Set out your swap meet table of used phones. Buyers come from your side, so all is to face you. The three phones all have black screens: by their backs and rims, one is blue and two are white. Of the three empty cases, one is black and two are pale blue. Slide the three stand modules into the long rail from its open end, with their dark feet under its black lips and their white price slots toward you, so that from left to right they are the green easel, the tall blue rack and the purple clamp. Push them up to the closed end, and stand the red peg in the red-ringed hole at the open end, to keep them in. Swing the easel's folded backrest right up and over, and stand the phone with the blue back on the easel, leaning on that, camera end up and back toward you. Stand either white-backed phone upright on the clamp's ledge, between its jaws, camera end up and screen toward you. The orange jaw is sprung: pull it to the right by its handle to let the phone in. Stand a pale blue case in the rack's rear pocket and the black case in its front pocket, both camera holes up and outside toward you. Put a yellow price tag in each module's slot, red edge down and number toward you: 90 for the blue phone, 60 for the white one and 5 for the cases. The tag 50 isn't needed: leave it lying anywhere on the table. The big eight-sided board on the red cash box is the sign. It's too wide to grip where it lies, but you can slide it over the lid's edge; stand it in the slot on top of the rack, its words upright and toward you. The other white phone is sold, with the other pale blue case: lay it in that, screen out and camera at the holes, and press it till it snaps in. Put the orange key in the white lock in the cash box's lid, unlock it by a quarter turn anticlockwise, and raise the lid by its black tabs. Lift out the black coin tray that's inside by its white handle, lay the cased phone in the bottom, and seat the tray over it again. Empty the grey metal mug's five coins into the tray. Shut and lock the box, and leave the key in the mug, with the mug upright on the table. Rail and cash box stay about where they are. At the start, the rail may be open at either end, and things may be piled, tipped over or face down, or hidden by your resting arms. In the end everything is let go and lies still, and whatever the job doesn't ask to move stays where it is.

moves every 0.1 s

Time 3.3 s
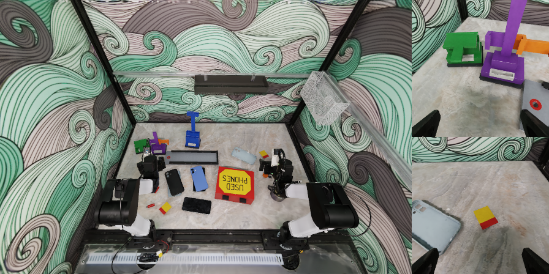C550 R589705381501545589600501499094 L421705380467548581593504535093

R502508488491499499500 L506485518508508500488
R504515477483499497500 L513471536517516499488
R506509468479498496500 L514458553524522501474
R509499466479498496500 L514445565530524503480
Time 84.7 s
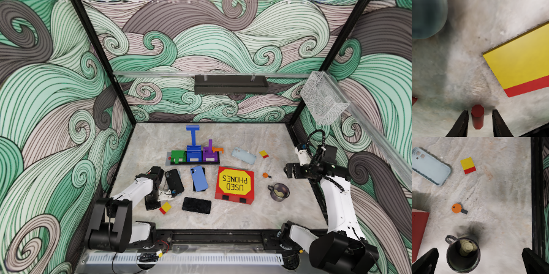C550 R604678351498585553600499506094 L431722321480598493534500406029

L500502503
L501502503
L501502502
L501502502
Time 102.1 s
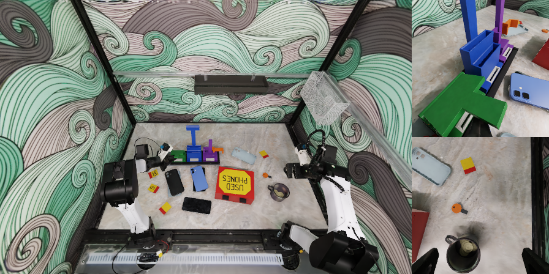C550 R604678351498585553600499506094 L458703382579541546553492416000

L500473516499501508500
L499472521501501508500
L499471525502501508500
L499477525502501507500
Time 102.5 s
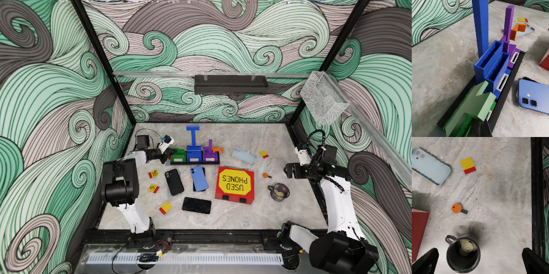C550 R604678351498585553600499506094 L458695389576547545553496415000

L499485521501501505500
L499494515499501504500
L498497511498501504500
L499494511500501503500
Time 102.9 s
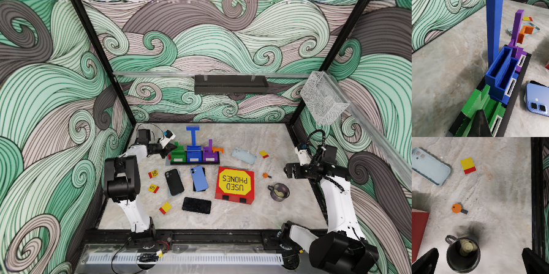C550 R604678351498585553600499506094 L458694394575550544553497415000

L499492511502501503500
L499491511503501503500
L499490512503501503500
L499489512503501502500
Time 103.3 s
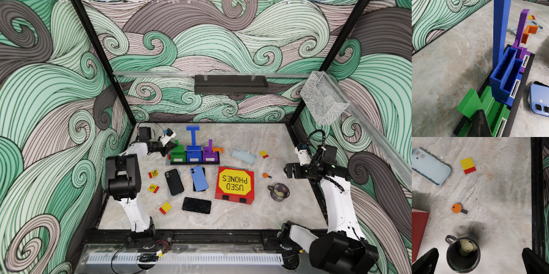C550 R604678351498585553600499506094 L458694397574551544553497415000

L499490510503501502500
L499492506503501502500
L499493505503501501500
L499493505503501501500
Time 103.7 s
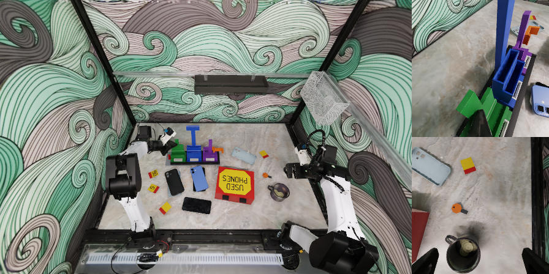C550 R604678351498585553600499506094 L458693398574551544552498415000

L499493505503501501500
L499493505503501501500
L499493504
L499494503
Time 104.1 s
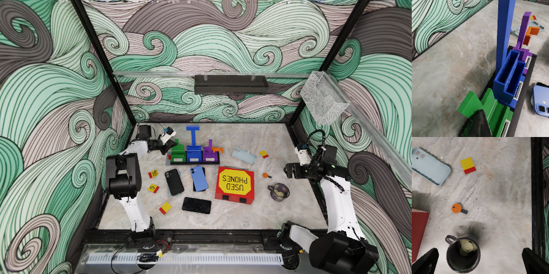C550 R604678351498585553600499506094 L458692398574551544552499414000

L499496502
L499497501
L499497501
L499498501
L499498501
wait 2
L498497484497497500500
L495496468494495499500
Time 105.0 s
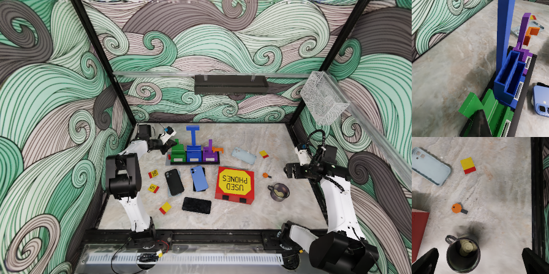C550 R604678351498585553600499506094 L458692397574552544552499414000

L489504456480486498514
L483510452467478496507
L477516455457470494508
L475525453450466493500
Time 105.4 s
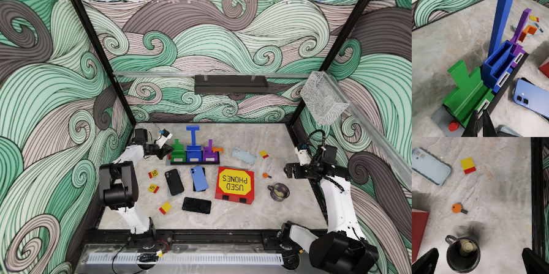C550 R604678351498585553600499506094 L453692387567560544566479428009

L475528450448464493509
L476526449448463493506
L476523448449462494509
L476522448450461495507
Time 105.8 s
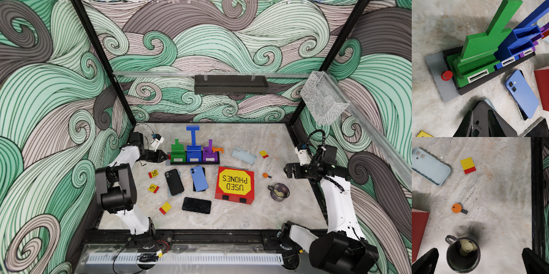C550 R604678351498585553600499506094 L445699377557575535582451471021

L476520448451461496510
L476519449452461497507
L476516449453460499510
L476515451454460500507
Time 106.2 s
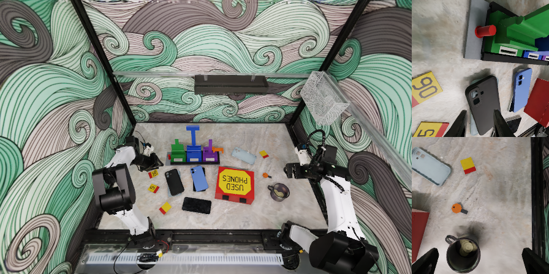C550 R604678351498585553600499506094 L437703367548585522582448524033

L476515451454460501510
L476517450453460502506
L477520449453460503509
L478520448453461503507
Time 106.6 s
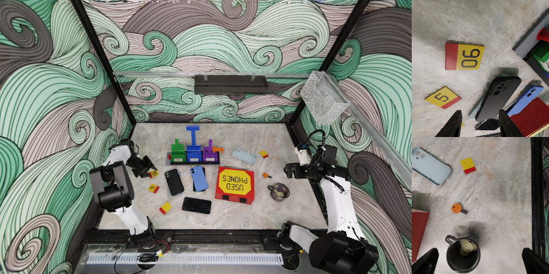C550 R604678351498585553600499506094 L428707358540591507565467568045

L481516452458466503508
L484513457463471503505
L491509466473480501505
L497506472479487500500
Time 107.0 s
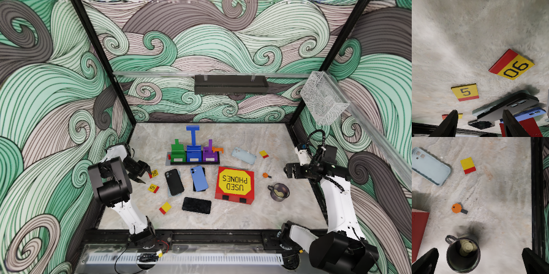C550 R604678351498585553600499506094 L422711353537593494546487588053

L501503476484492499500
L504501478487495498500
L505501477488497497500
L506501477488497497500
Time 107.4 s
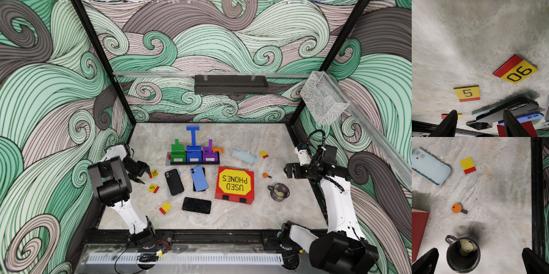C550 R604678351498585553600499506094 L421712353536593494543490590054

L506501477488497497500
L506501477488498497500
L506501479489498497500
L505501483491499498500
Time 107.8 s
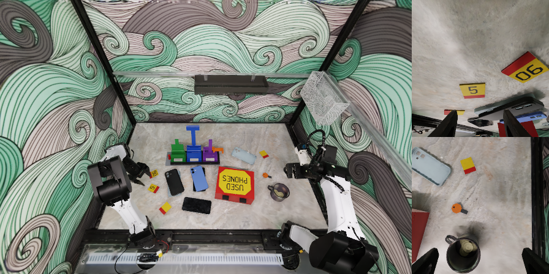C550 R604678351498585553600499506094 L421712350537592489541495591054

L505500487494499498500
L504500491496500499500
L503501495
L501500498
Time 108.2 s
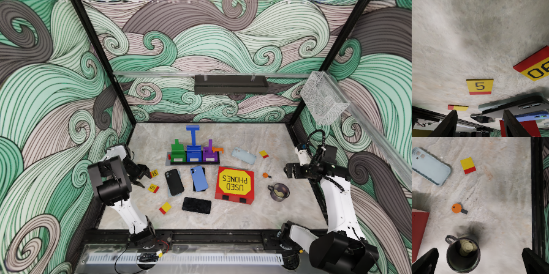C550 R604678351498585553600499506094 L422712347538591485540499591054

hold
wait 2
L503509500
L504516499
L504520500
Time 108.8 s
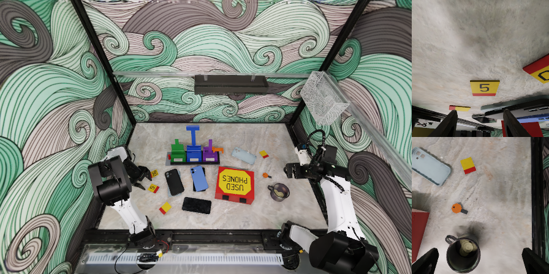C550 R604678351498585553600499506094 L423714345539590482540501592054

L502519505
L501515509504500502500
L501513509504500502500
L501512509504500501500
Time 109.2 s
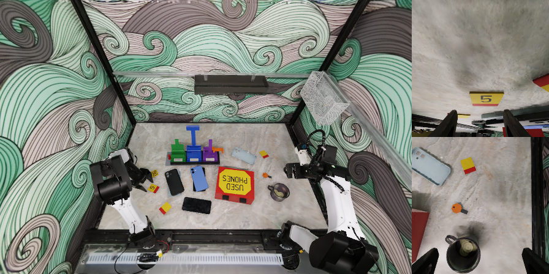C550 R604678351498585553600499506094 L424718344539590482540501592054

L501512507503500501500
L501512507503500501500
L501511507503500501500
L501510507503500501500
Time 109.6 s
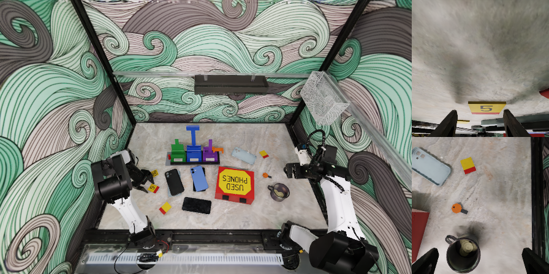C550 R604678351498585553600499506094 L424721344539591482540501592054

L500507508503500501500
L500504507503500500500
L500503507
L500502506
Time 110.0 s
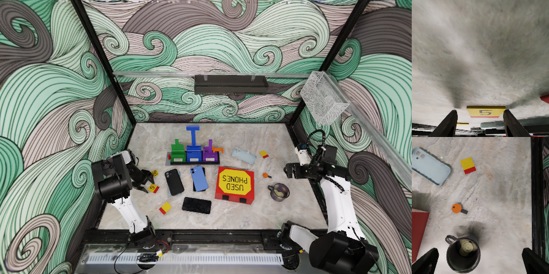C550 R604678351498585553600499506094 L424722344538591483540500592054

L500502506
L500502506
L501501504
L501501504
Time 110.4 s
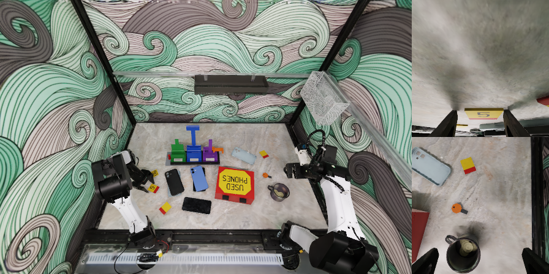C550 R604678351498585553600499506094 L424723345538591484540500592054

L501501503
L501501503
L501501503
L501501503
L501500503
L501500503
L501500503501500500495
L500500503501500500495
L500500503501500500494
L499500502501500500494
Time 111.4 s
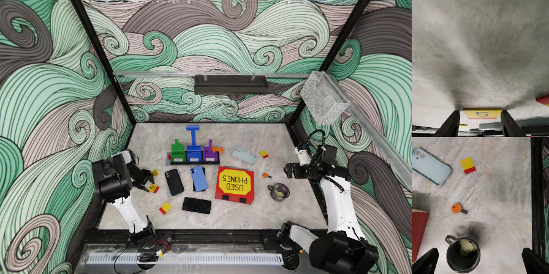C550 R604678351498585553600499506094 L425722345538591484540499592047

L499500502501500500494
L499500502501500500494
L499500502501500500494
L499500502501500501494
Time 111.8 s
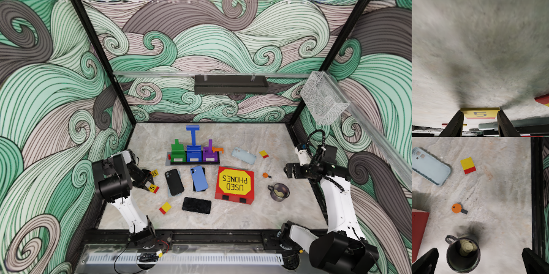C550 R604678351498585553600499506094 L425722345539591484540499592040

L498500502501500501494
L498500502501500501495
L498500502501500501495
L498500501501500501507
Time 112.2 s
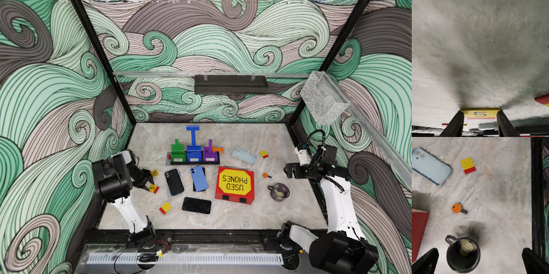C550 R604678351498585553600499506094 L425722345539591484540499592039

L499500501
L499500501
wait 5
L501486496499503502500
L502471491497505504500
L508454499503513512500
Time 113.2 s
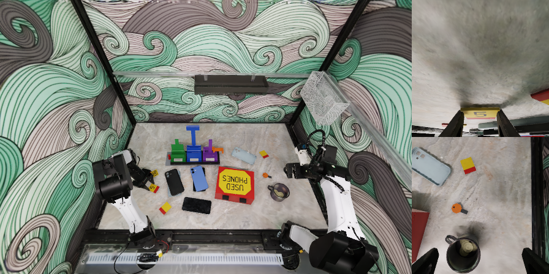C550 R604678351498585553600499506094 L425721346536592484543499590039

L512439506508520519500
L521432516517525525500
L525435522522527528500
L528448525525526529500
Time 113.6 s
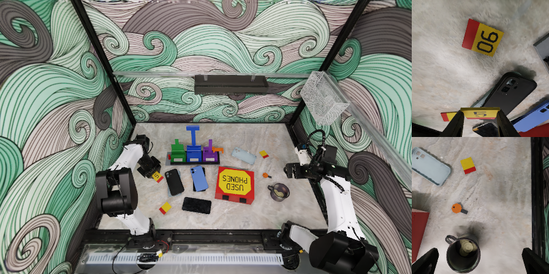C550 R604678351498585553600499506094 L435702355511599501568491572039

L527458531528525529500
L528466536532524529500
L528469538534523529500
L532472538537521527500
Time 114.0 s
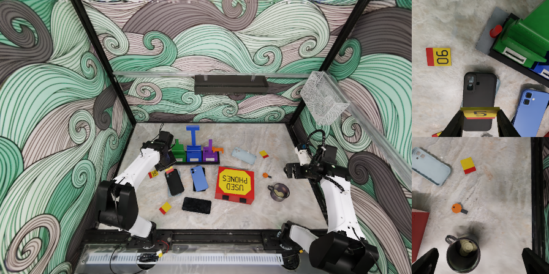C550 R604678351498585553600499506094 L451694365493595531589492545039

L535472540540520525500
L537472539542517521500
L539470539543515517500
L536471536541512513500
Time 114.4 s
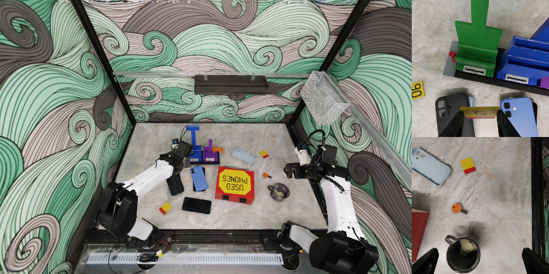C550 R604678351498585553600499506094 L466694372489577563598498519039

L534470533539511511500
L529474530536508508500
L527479527533507507500
L523489523528505505500
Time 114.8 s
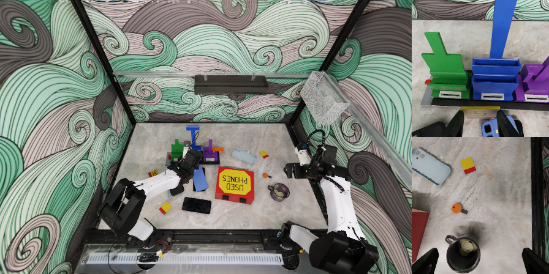C550 R604678351498585553600499506094 L477694378494556583600502505039

L520494520524504504500
L515497517519502502500
L511499515515501502500
L505500514511500502500
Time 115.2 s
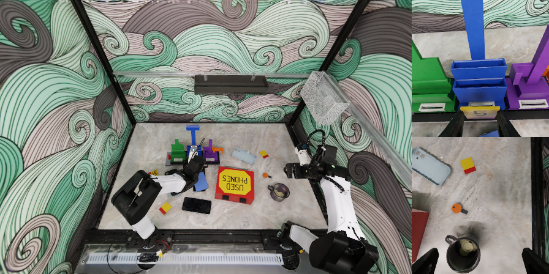C550 R604678351498585553600499506094 L483699381498546589600506500039

L500502514508499502500
L496502513506498502500
L493504513504497502500
L494499510503497502500
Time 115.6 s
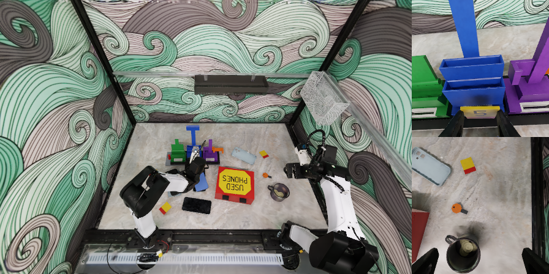C550 R604678351498585553600499506094 L484704383498544590600508499039

L494495508503497501500
L496490507504498501500
L496490507504498500500
L496490507504498500500
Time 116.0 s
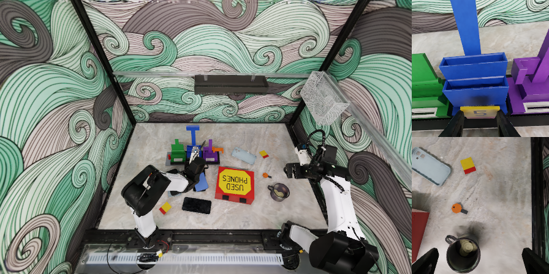C550 R604678351498585553600499506094 L483704384497544590600508499039

L496490506504498500500
L497491505503498500500
L498493504503499501500
L499494503
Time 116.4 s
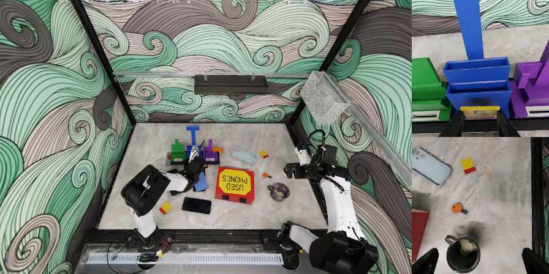C550 R604678351498585553600499506094 L483703384496542591600509500039

L499495502
L500496502
L500498501
L501498501
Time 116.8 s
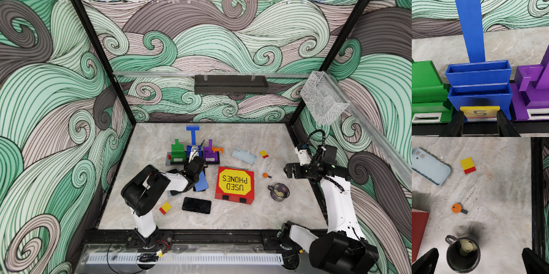C550 R604678351498585553600499506094 L482702385496541591600509501039

hold
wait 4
L501502500
L501504501
L501507501
